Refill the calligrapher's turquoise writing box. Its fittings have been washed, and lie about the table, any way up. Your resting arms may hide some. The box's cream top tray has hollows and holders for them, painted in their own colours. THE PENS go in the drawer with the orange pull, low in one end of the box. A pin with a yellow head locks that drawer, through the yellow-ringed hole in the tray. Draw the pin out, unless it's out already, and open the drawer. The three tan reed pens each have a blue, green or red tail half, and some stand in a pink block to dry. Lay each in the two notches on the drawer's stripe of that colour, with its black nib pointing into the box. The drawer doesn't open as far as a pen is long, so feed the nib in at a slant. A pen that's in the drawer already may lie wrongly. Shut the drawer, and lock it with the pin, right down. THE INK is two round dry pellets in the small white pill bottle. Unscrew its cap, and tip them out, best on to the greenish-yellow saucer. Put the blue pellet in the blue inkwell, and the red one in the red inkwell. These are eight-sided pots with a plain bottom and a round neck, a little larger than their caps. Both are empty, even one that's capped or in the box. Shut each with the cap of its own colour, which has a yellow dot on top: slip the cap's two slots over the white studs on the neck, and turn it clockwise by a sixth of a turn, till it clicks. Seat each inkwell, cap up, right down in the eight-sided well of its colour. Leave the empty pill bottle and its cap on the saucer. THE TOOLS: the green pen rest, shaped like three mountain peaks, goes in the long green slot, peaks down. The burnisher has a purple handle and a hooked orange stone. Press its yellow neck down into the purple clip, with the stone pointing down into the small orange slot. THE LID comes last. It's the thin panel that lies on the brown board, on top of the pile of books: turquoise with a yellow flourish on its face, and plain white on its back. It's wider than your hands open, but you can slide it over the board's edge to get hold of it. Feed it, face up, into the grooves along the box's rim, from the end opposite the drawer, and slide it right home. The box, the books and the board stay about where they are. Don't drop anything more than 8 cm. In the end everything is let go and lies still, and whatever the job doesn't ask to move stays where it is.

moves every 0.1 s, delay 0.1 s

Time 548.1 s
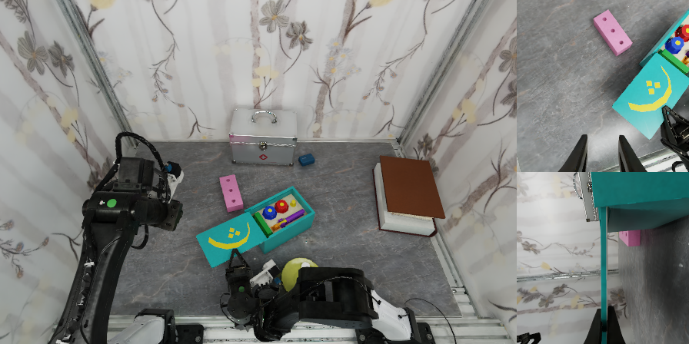C552 R484694333480503598492600495006 L448656342517586548594500467029

R500491500
R500491500
R500491500
R500493500
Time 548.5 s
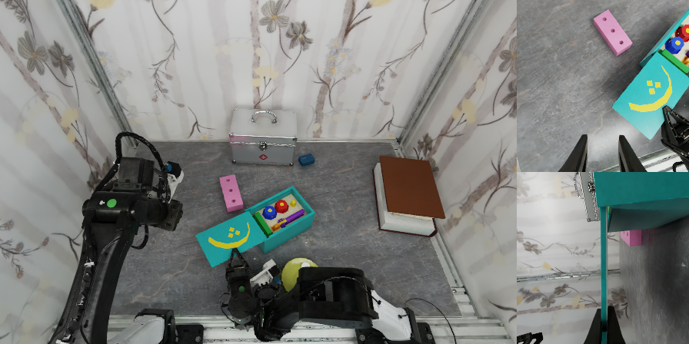C552 R484693333480502598490599496006 L448656342517586548594500467029

R500495500
hold
hold
hold
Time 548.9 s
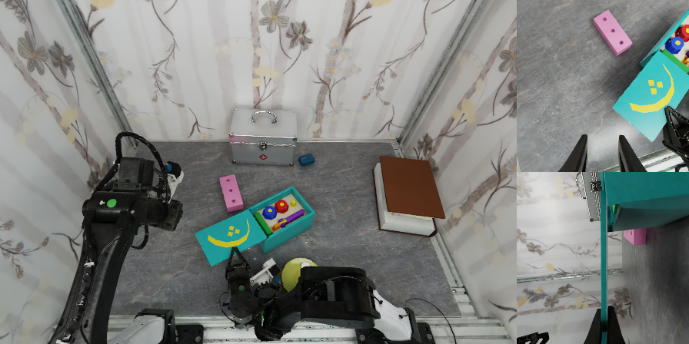C552 R484692334480502598489599496006 L448656342517586548594500467029

hold
R501504501
R501506501500500499494
R501508501
R501510501499500498494
R500511501
R500512500
R500512500
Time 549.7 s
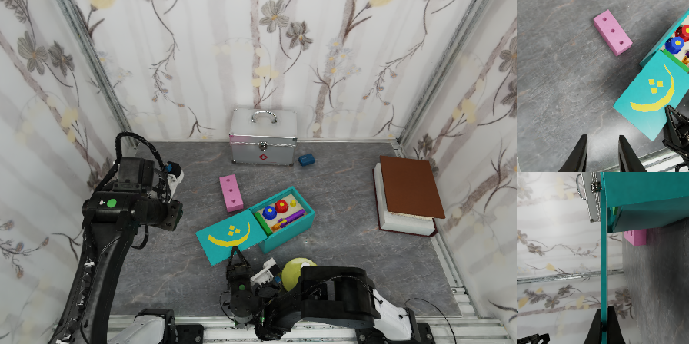C552 R484692334480502598489599496006 L448656342517586548594500467029

R500512500
R500512500
R500512500499500497494
R500512500499500497494
R500511500499500497494
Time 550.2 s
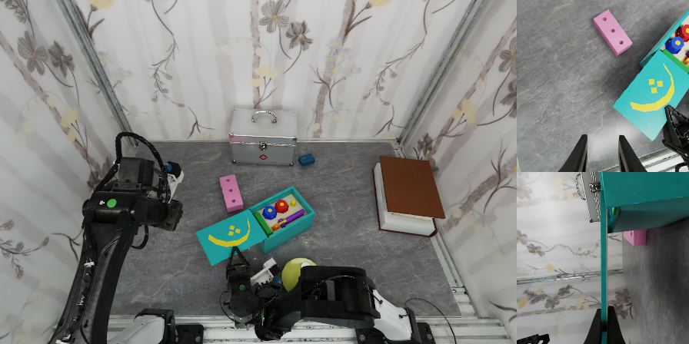C552 R484692334480502598489599496006 L448656342517586548594500467029

R500510500
R500508500
R500506500
R500502500
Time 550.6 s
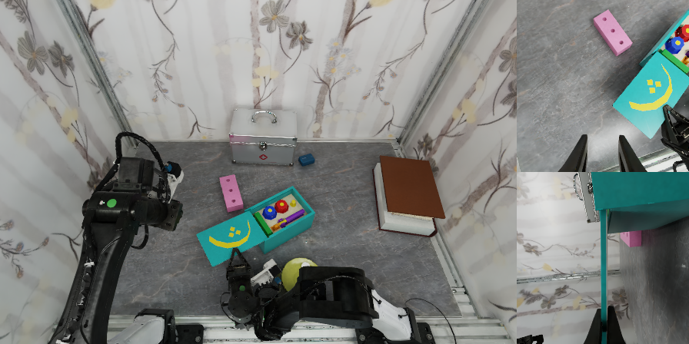C552 R484694334480503598491599495006 L448656342517586548594500467029

hold
hold
R502502502500500500507
R505503503501500499500
R506503504
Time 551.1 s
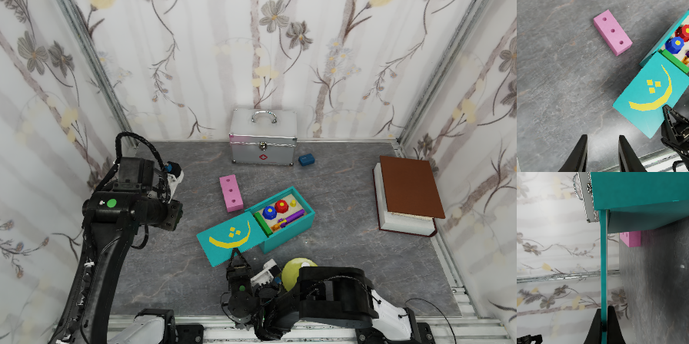C552 R484694334480503598491599495006 L448656342517586548594500467029

R508503505
R508501505501500499500
R509501505
R509501505
